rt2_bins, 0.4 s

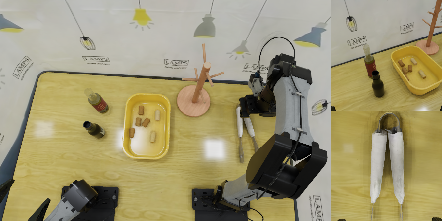R 284 -336 108, -12 0 -99, 7 -100 -1, 77. L 28 264 329, 87 -39 -30, -43 -90 -5, 92. Camera 64 -39 840, 30 1 -95, 2 -100 0

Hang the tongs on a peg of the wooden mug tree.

0 128 128 128 128 128 128 46 128 128 129 128 128 128 0
